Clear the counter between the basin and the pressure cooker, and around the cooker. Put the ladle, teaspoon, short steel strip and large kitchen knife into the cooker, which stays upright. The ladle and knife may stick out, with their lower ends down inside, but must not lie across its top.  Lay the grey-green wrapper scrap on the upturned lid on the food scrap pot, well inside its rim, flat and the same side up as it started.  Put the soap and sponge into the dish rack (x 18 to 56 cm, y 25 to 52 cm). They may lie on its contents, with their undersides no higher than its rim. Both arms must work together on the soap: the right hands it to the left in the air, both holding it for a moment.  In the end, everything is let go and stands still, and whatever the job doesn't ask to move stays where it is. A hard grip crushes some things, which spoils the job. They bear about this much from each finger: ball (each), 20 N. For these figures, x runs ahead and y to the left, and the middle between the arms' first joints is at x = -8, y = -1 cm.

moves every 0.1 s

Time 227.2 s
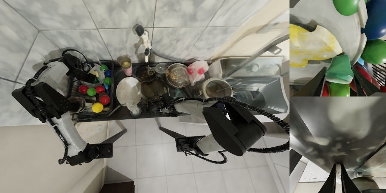C574 R567666266533594499503500600011 L406652325524596510594480472062

R500505496498501501490 L494494510505500503500
R501505496498501501490 L495494506503500503500
R500505496 L496494503502500502500
R500505496 L497494502
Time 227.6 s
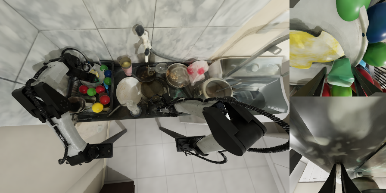C574 R567666266533594499503500600011 L405652326523596513594481471062

R500505496 L498494501
R500505496 L499485501
R500505496 L499475501
R500496496 L499468502
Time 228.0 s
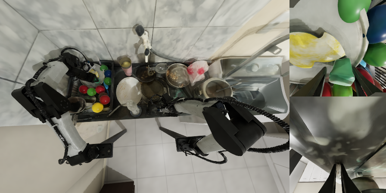C574 R567666266533594499503500600011 L404651327522597514594483471062

R500488495 L500462500
R500482495 L502470495
R500475495 L502477493
R499476497 L503483492
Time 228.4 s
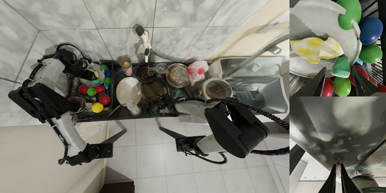C574 R567664266534594498503501600011 L404646328521596515594484471062

R499481497 L502486493
R500487496 L502486494
R500489496 L501486495
R499490497 L501487496
